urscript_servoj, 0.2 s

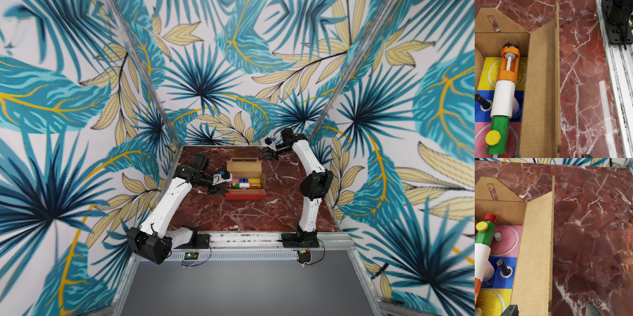R joints 8 120 123 -77 -58 -74, 415 -99 271, 1 87 -50, 100 1 4, 44. L joints -18 70 73 -68 48 60, 198 103 273, 1 -79 -62, -100 -1 0, 38. Camera -105 62 890, 63 -2 -78, -1 -100 2
servoj([0.1457, 2.0863, 2.1490, -1.3428, -1.0166, -1.2984]) # right
rq_move(133) # right
servoj([-0.3216, 1.2247, 1.2727, -1.1948, 0.8451, 1.0531]) # left
rq_move(149) # left

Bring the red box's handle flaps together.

servoj([0.1472, 2.1028, 2.1551, -1.3578, -1.0196, -1.2932]) # right
rq_move(135) # right
rq_move(150) # left
